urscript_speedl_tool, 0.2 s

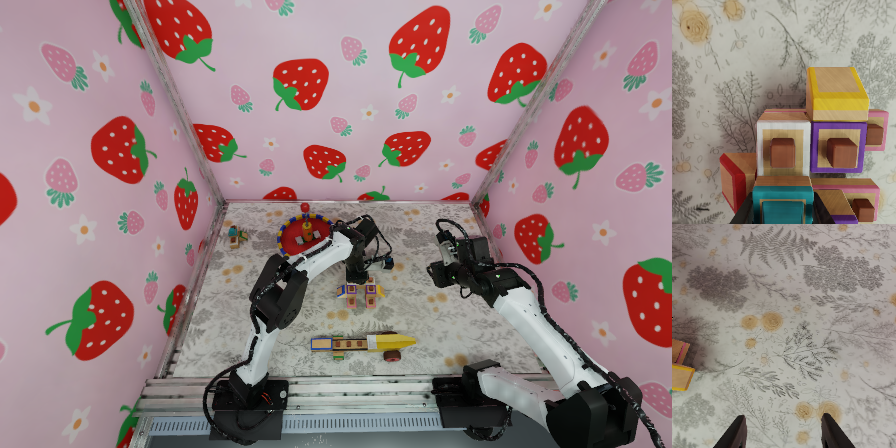R 312 715 416, -17 78 60, 96 0 28, 43. L 96 816 435, 27 96 1, 1 0 -100, 31. Camera 904, 1 78 63, 100 -2 0

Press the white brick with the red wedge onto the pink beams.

speedl(in_tool([0.000, 0.000, 0.000, 0.00, 0.00, 0.00]), a=5) # right
rq_move(133) # right
speedl(in_tool([-0.017, 0.002, 0.039, -0.03, -0.02, 0.00]), a=5) # left
rq_move(255) # left
